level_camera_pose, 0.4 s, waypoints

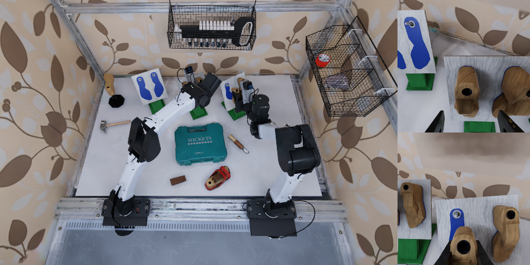R 156 770 612, -42 17 89, 91 3 42, 23. L -58 752 619, -33 59 74, 92 1 40, 58. Camera 947, -2 88 47, 100 2 0
R539693403458517589591503542023 L485688405467559574592501540058

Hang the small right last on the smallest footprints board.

R535689405454512588589503546000
